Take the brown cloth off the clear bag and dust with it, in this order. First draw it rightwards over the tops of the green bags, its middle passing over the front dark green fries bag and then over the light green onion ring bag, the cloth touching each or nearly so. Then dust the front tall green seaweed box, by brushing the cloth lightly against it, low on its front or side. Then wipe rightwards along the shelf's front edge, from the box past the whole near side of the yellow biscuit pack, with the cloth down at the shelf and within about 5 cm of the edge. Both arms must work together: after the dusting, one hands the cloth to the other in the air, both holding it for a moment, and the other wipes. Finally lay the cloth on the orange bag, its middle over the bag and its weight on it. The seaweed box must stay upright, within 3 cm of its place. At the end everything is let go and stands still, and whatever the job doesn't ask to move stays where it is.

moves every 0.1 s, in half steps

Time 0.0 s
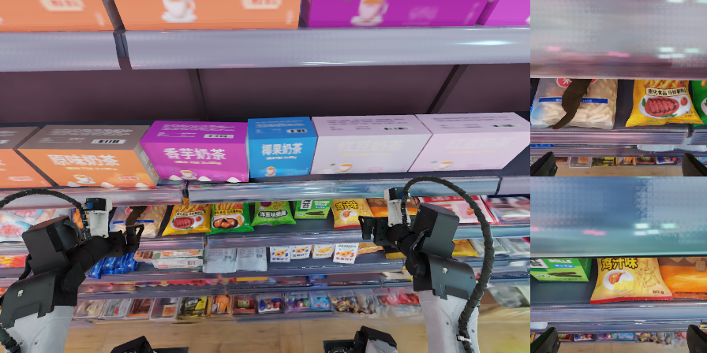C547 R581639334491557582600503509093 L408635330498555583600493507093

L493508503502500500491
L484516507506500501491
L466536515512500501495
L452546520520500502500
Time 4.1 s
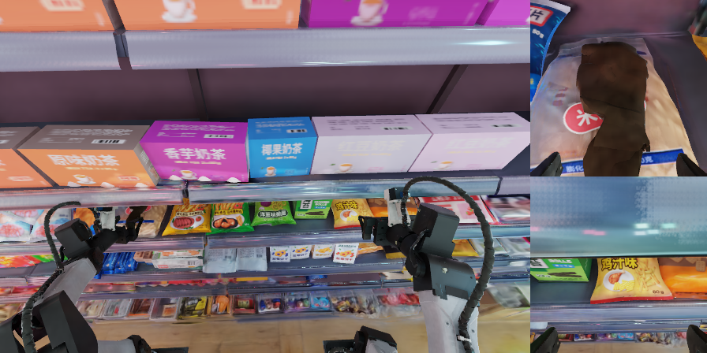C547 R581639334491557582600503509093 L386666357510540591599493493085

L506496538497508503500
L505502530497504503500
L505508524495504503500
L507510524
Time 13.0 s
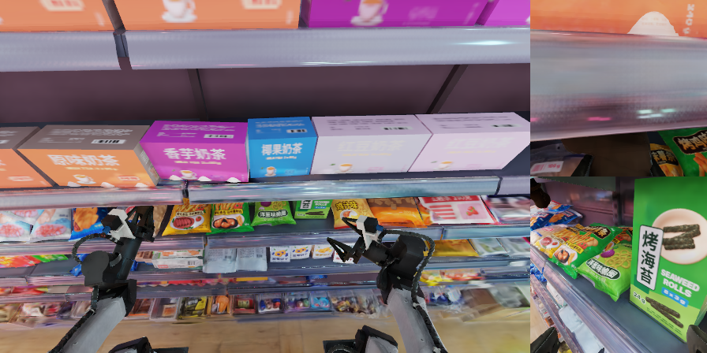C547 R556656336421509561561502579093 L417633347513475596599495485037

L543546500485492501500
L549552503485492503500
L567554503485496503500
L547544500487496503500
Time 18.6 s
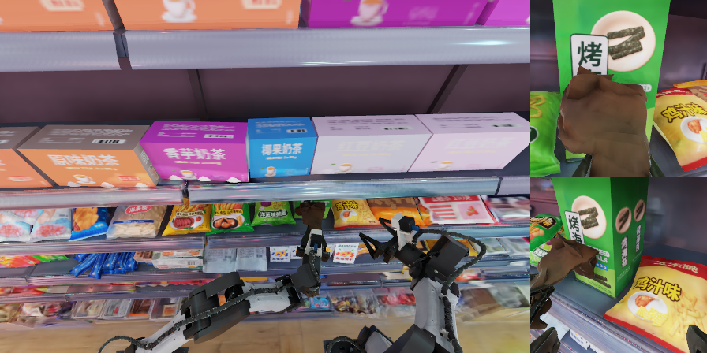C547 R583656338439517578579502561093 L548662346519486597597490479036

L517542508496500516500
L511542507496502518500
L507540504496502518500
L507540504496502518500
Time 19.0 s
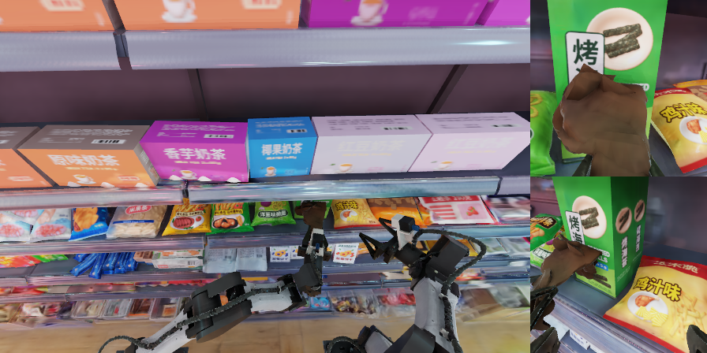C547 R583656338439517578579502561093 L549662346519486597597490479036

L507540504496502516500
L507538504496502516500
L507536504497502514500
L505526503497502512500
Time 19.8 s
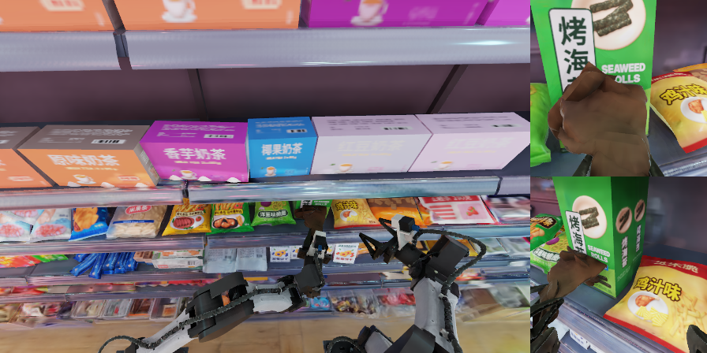C547 R583656338439517578579502561093 L550668346521490597598498479036

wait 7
L498492491
L495486485
L487470466
L477454448
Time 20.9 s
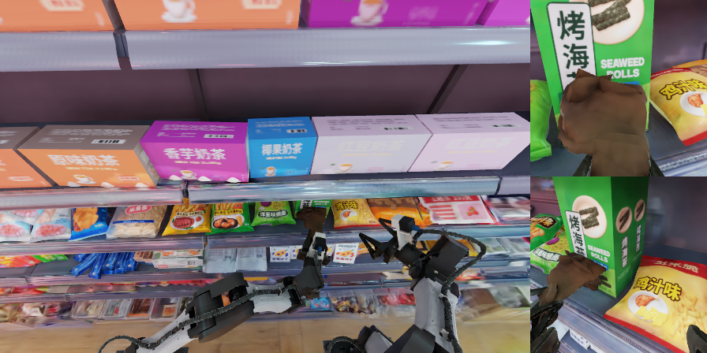C547 R583656338439517578579502561093 L550670344522491597598500478036

R498500500 L461428436
R494500499 L449402437504496491500
R492500498500498502500 L442400450505496489500
R472500496502494502500 L431408460503494488500
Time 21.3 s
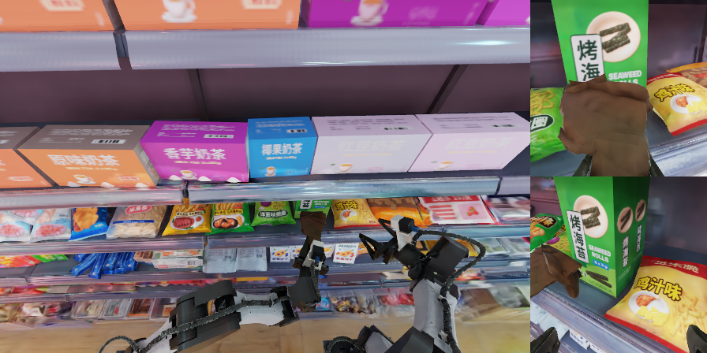C547 R583656338439517578579502561093 L544661335524491597597500476036

R456502494501488504500 L424424462502494492500
R438502492503484505500 L421430457499494494500
R458496497502488502500 L446444469499496494500
R449496497503488503500 L445448473497498495500
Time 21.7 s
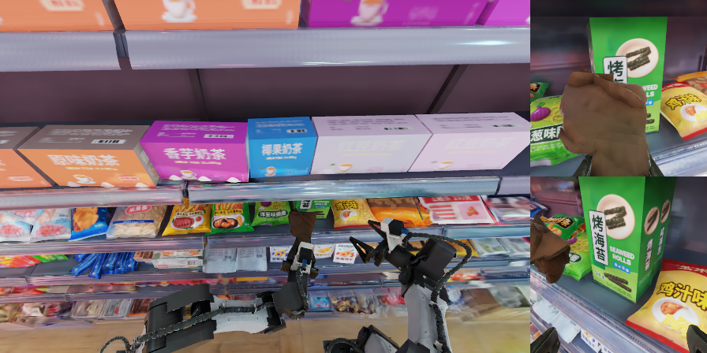C547 R575657336434515573574502567093 L535652329523490597597499477036

R438496494503484505500 L440460476492500498500
R416500489503478505500 L426468473487502503500
R438494494503484505500 L442468476488502499500
R440492494505486505492 L441474478484504500500
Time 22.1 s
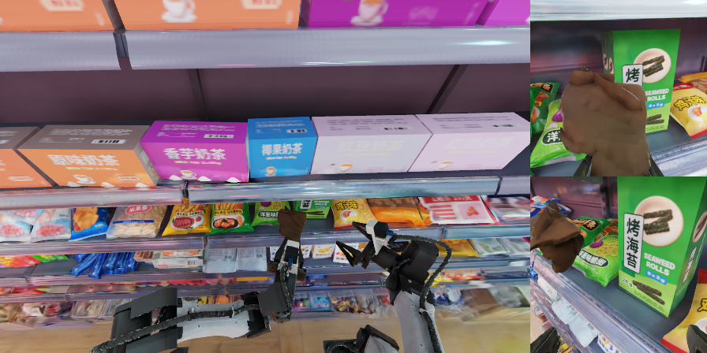C547 R563658334426513566566502575093 L526647327523494597597498476036

R434494493505486505492 L439492478478506505500
R418496490505482505500 L429504478473508510500
R438490494505488505500 L442504483478508507500
R442490493507490506500 L440508484475508509500
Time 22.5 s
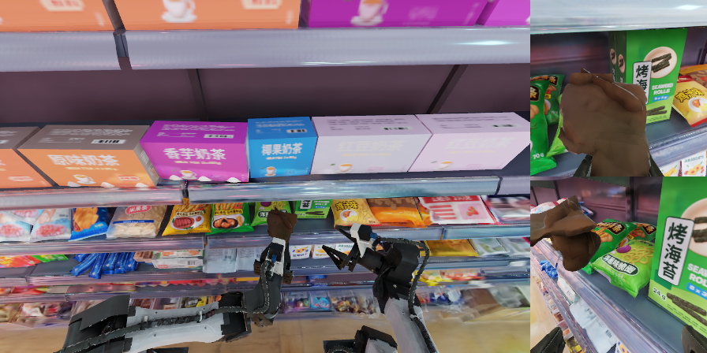C547 R550658331418510556557503582086 L517643323528504596596496472036

R439492490506488508500 L436518483473510512500
R422492482508484510500 L424520485468510515500
R441488489508488508500 L433512489475506511500
R450486493508492508500 L437514490477504511500
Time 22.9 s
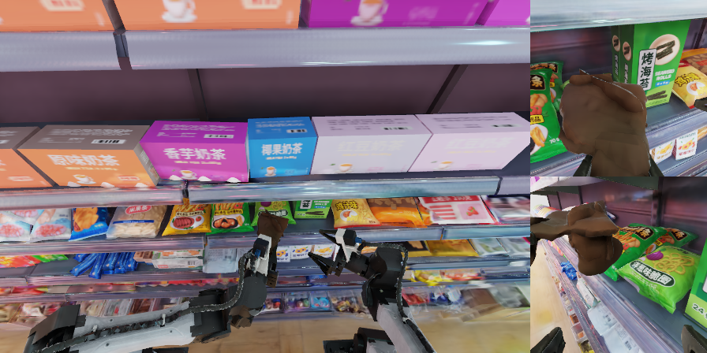C547 R538659326412505546547503588086 L509642320534516593594495466036

R458486497508494508500 L445526489478504514500
R454492496506494508500 L445528491478502514500
R460494497505496507500 L448518494481502510500
R469490499505498507500 L454514494484500507500
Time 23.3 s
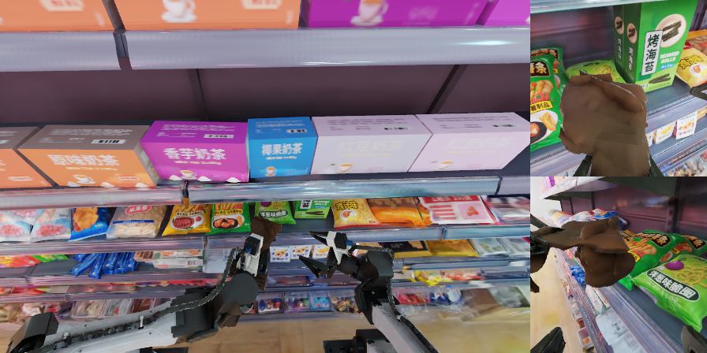C547 R531659324409502541541502591086 L504644319536525590593497464035

R479490503505500505500 L460510495488500506500
R483494504 L466508496491498504500
R483496504503500505500 L469504499493498503500
R483498502 L469502499493498503500
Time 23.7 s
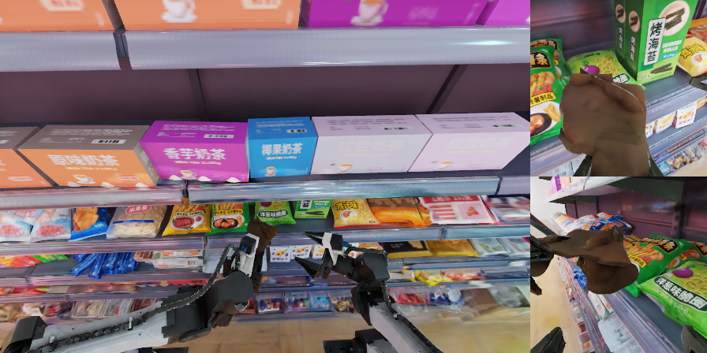C547 R527658323408500539539501592086 L501646318537532587592497462035

R483498502501500504500 L469498501494496501500
R484494500501500504500 L469496501496496501500
R489494504 L473494500
R494498507 L479492501
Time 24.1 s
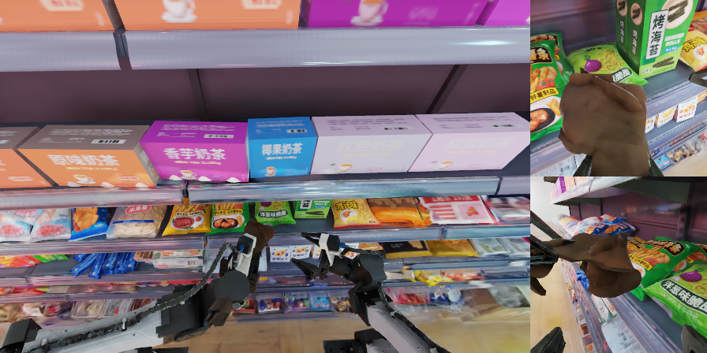C547 R524658322407498537537501593086 L499646317537535586592498461035

R498500508 L481492504
R499500506 L483492504501494496500
R499500506 L483490504501494496500
R499500506 L483490504501494496500
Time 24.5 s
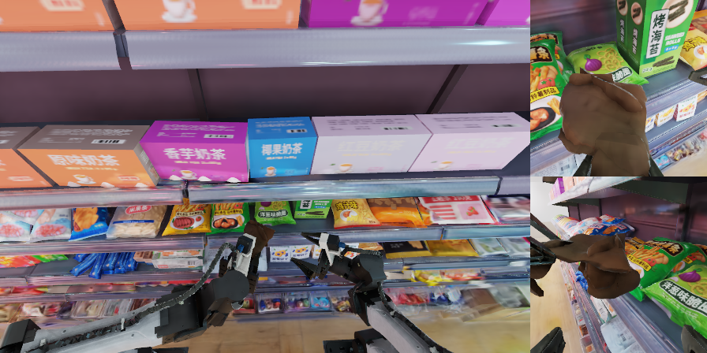C547 R524658323407498538538501593086 L499646317537535586592498461035

R499500506 L485492505
L489496504
L493502503
L494504501
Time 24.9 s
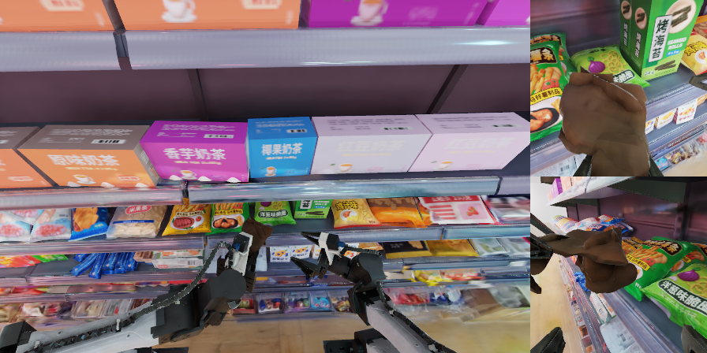C547 R524658323408498539539502592086 L497645318537534587593496462035

L496504501
L496504501
hold
hold
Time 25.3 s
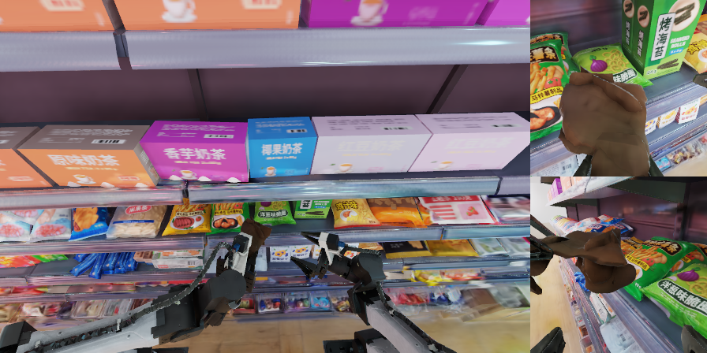C547 R524658323408498539539502592086 L497645318536534587593497463035

hold
hold
L500498500500500500505
hold
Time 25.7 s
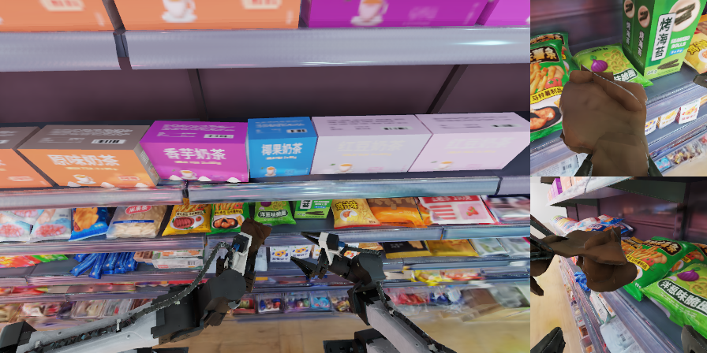C547 R524658323408498539539502592086 L496645318536534587593497463034

hold
hold
R490500500502502500477
R479502501502506500477
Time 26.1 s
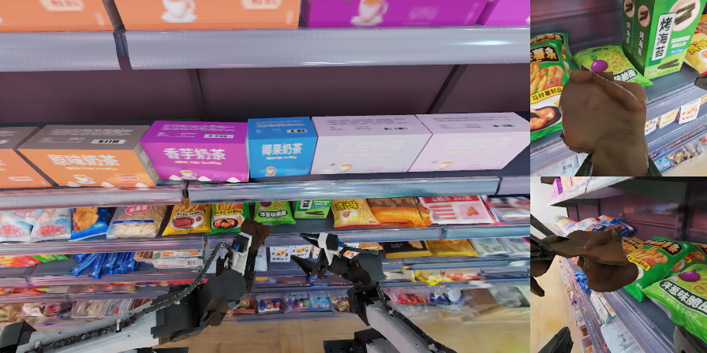C547 R523658323408498538538502592069 L496645318535534587593497463034

R455506506502516500488
R440510513502526500500
R431514523502534500500
R438512537504542499500
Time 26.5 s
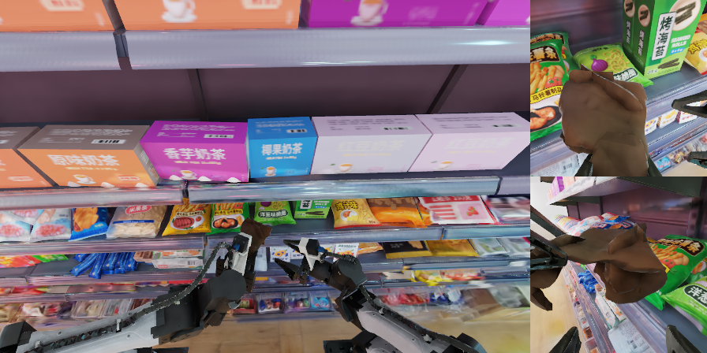C547 R510662320408500540540504591063 L496646318535534587593497463034

R464502543508542500500
R474482551512536503500
R478468550515530506500
R473468545513522507500
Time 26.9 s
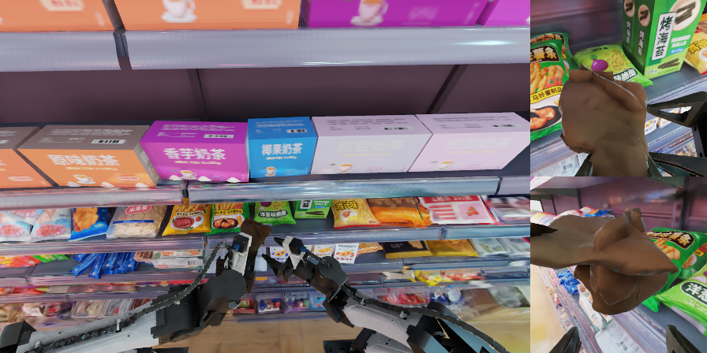C547 R503664326415502552552503585063 L496646318535534587593497463034

R481472529511514505500
R488472524511510505500
R489472522511508505500
R483478519509504504500
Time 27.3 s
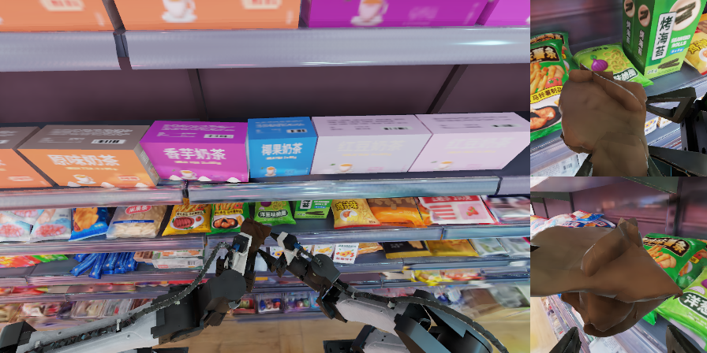C547 R500663329417500555555502583063 L496646318535534587593497463033

R482482516508504502500
R484482515508502502500
R489480512508502502500
R491482512508502502500
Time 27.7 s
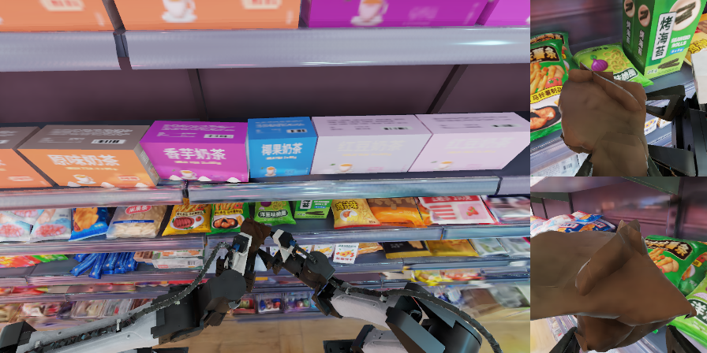C547 R497663331417500556556502583063 L496646318535534587593497463033

R489484512506502501500
R490484510506502501500
R492486508506502501500
R497488505506502501500 L502498500500500500505
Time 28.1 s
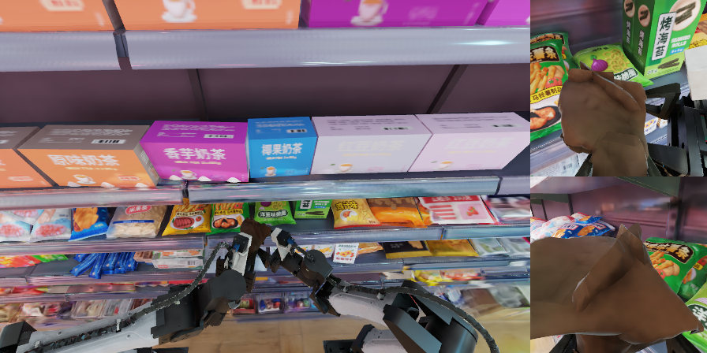C547 R496662332417500556556501583063 L496645318535534587593497463033

R499490504
R499488504506502501500
R499486504506500501500
R499488504
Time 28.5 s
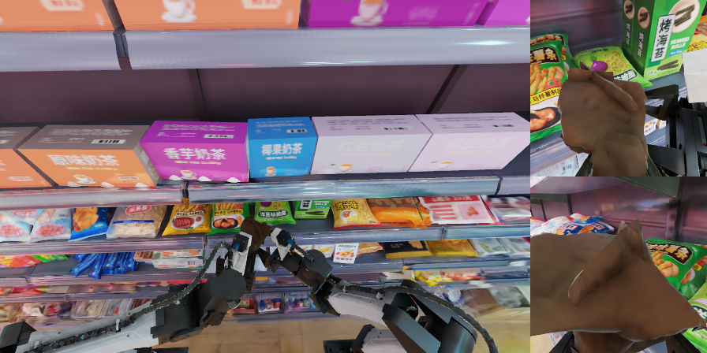C547 R496661332417499556556501583063 L497645318536534587593496463033

R500490502
hold
hold
hold
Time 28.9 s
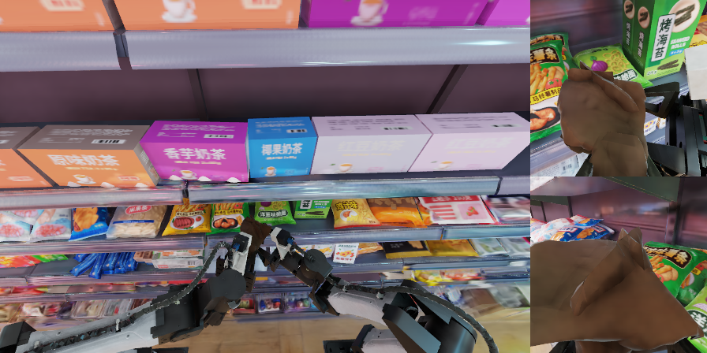C547 R496660332417498556556500583063 L496645318536534587593497463033

R500500500500500500495
R500500500500500500495
R500500500500500500490
R500500500500500500490
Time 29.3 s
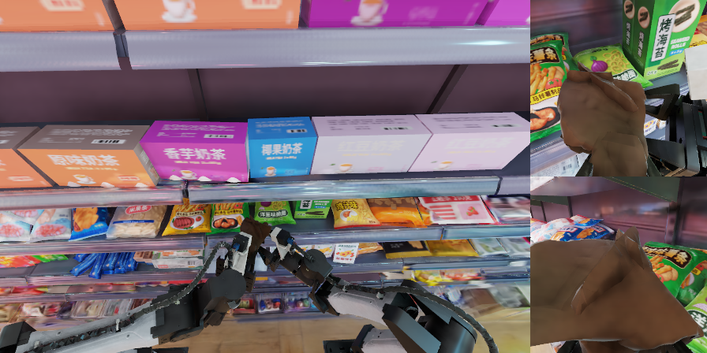C547 R496660332417498556556500583053 L496645318535534587593497463033

R500500500500500500490
R500500500500500500490
R500500500500500500490
R500500500500500500490
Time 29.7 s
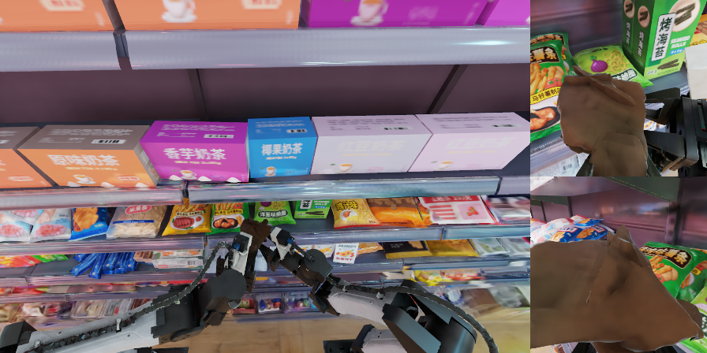C547 R496660332417498556556500583038 L497645318535534587593497463033

R500500500500500500490
R500500500500500500490
R500500500500500500490
R500500500500500500490
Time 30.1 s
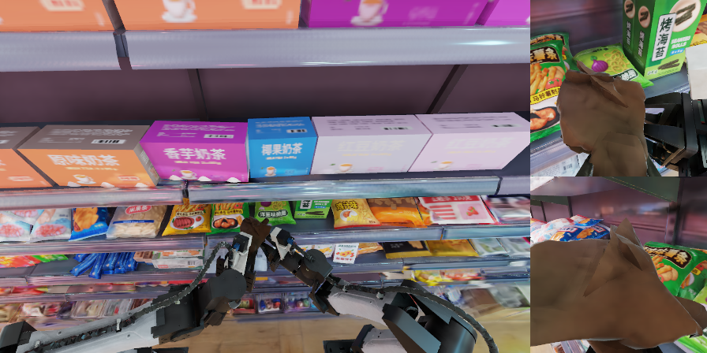C547 R496660332417498556556500583025 L496645318535534587593497464033

R500500500500500500490
R500500500500500500490
R500500500500500500492
R500500500500500500494
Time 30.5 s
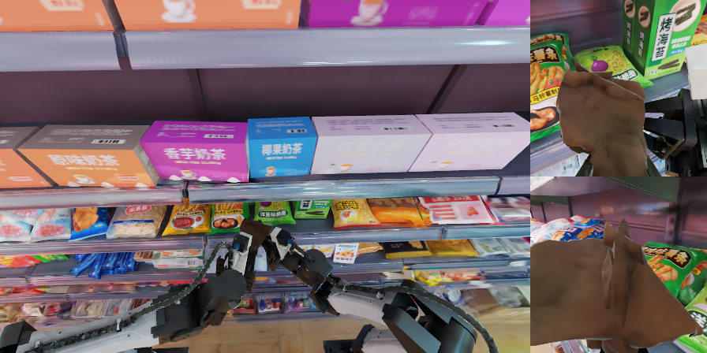C547 R496660332417498556556500583011 L496645318535534587593497464033

R500500500500500500495
R500500500500500500495
R500500500500500500495
R500500500500500500495
R500500500500500500495
R500500500500500500505
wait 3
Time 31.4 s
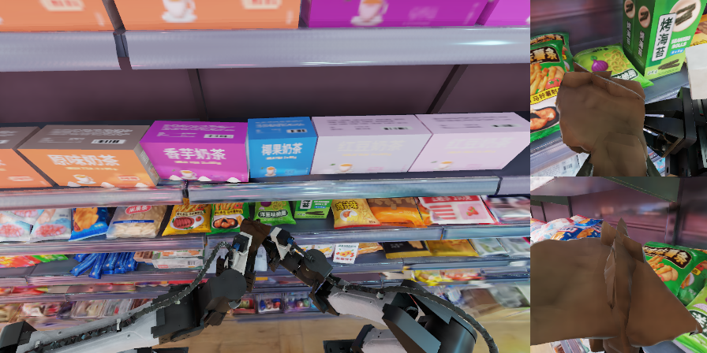C547 R496660332417498556556500583006 L496645318535534587593497464032

R500502500500500500529
R500500500500500500529
R500500500500500500517
hold
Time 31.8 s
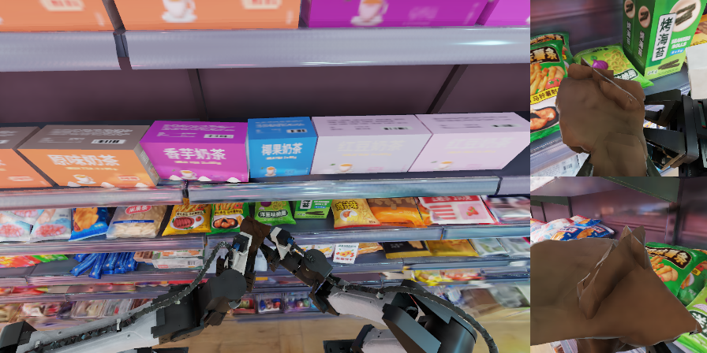C547 R496660332417498556556500583034 L496645318535534587593497464032

hold
hold
R500502502
R498500502
R494500507
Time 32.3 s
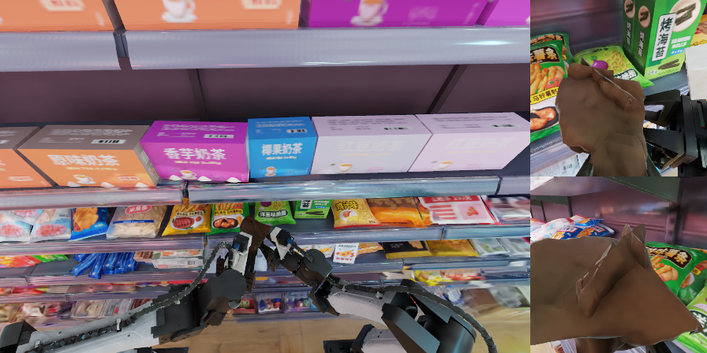C547 R495660332417498556556500583034 L496645318535534587593497464032

R491496510
R489498514
R491498510
R491498510
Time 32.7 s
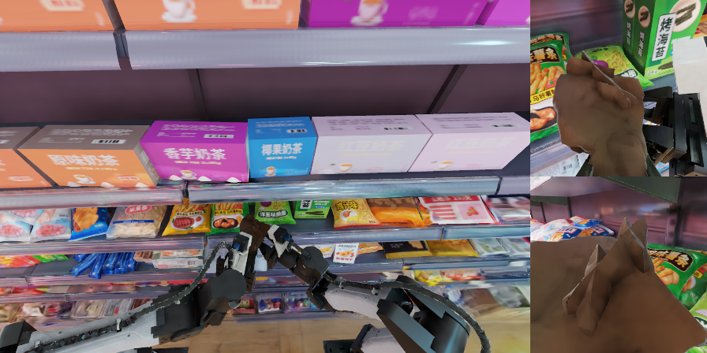C547 R494660334417498556556499583034 L496645318535534587593497464032

R491498510
R491500510
R496502507498500500495
R499502504498500500495
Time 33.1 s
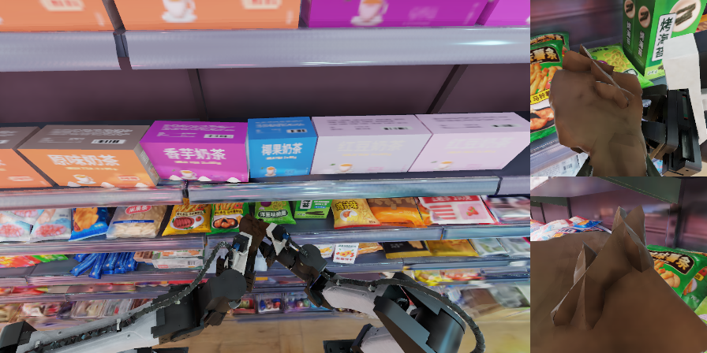C547 R493660335417497556556499583031 L496645318535534587593497464032

R500500502500500500490
R500502502500500500490
R502502502498500500490
R502502500500500500490
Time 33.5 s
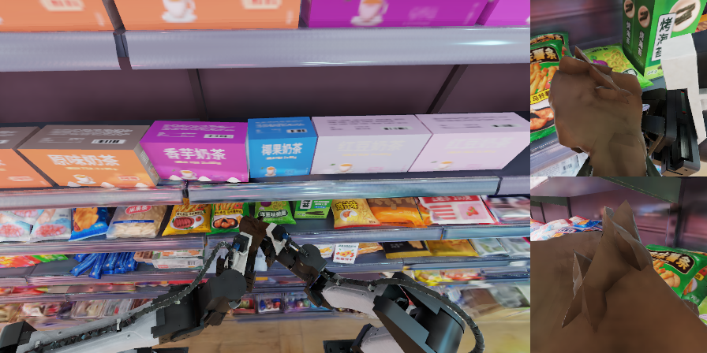C547 R493660335417498556556499583017 L497645318535534587593497464032

R502500500500500500491
R500500500500500500493
R500500500500500500495
R500500500500500500495
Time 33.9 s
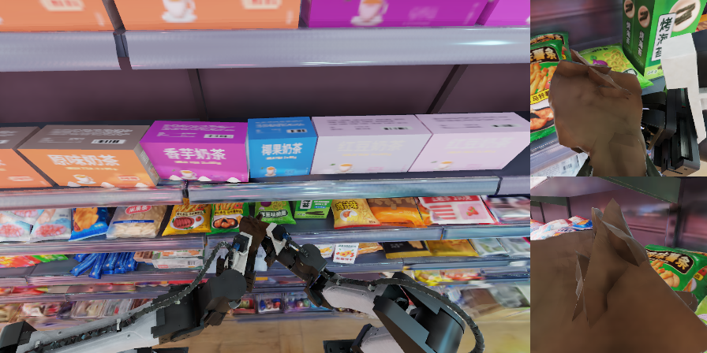C547 R493660335418498557557499582005 L497645318535534587593497464032

R500500500500500500495
hold
hold
R500500500500500500505
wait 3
R500500500500500500540
R500500500500500500540
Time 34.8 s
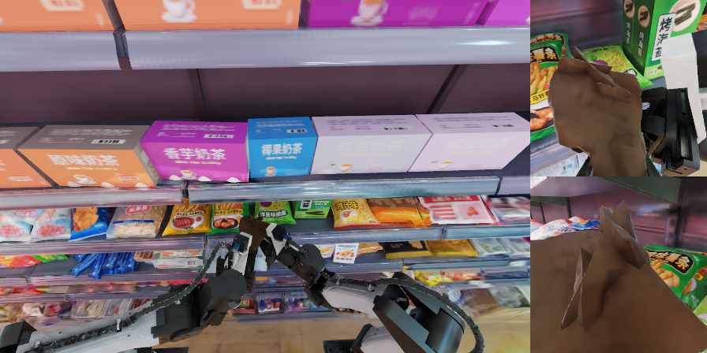C547 R493660335418498556557499582032 L497645318535534587593497463032

R500500500500500500540
R500500500500500500523
R500500500500500500514
hold
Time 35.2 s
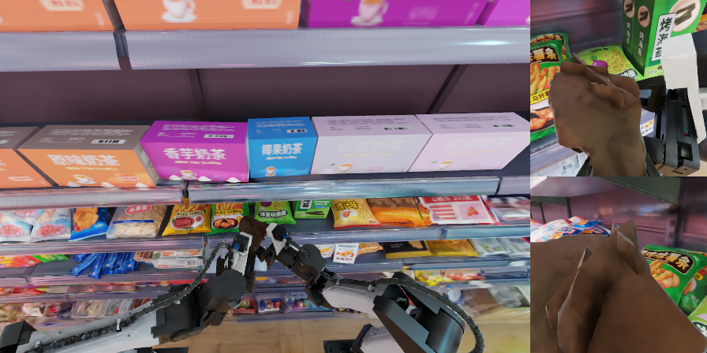C547 R493660335418498556557499582066 L497645318535534587593497463032

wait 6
R500500498
R510502492
R518506486
R537510474500498500500
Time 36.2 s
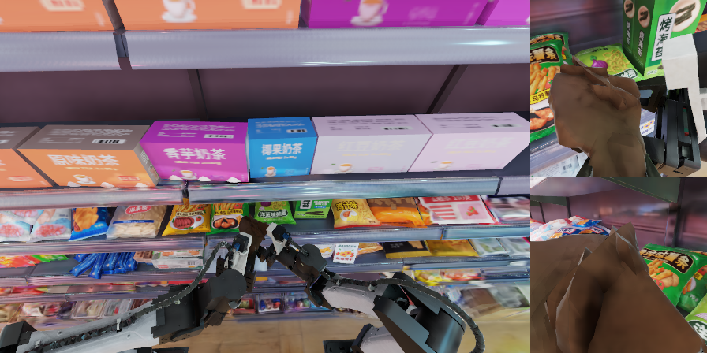C547 R494660335418498557557500582066 L497645318535534587593497463032

R554512459
R572506453500488500500 L500498500496500501500
R574500453502482502500 L500498500493500503500
R554502463500482502500 L500498500491500502500
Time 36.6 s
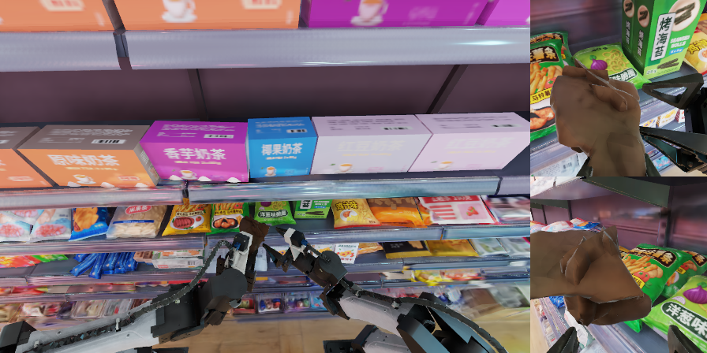C547 R506659331417495556556498583066 L497644318535535587593496463032

R538514461494478499500 L498500500487500505500
R529520462493476496500 L496502501482500508500
R535520465491476496500 L496502501479500510500
R528522467491478496500 L492506500479500510500
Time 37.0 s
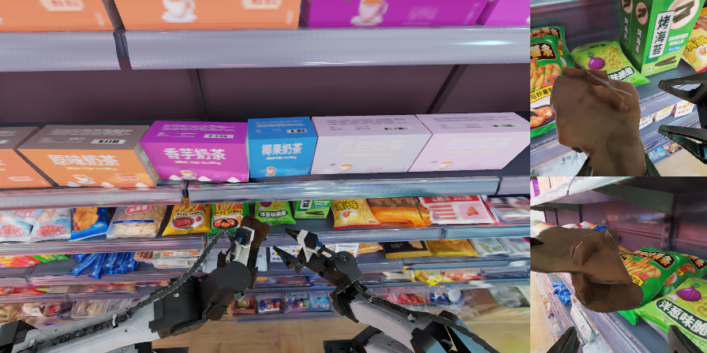C547 R512657329413493549550496587066 L498642318535542584593495463032

R518526467489480495500 L490512498472500516500
R513528468488482497500 L490512498467500519500
R511526472488486497500 L491512496467500517500
R507524479488490497500 L485514493461500520500
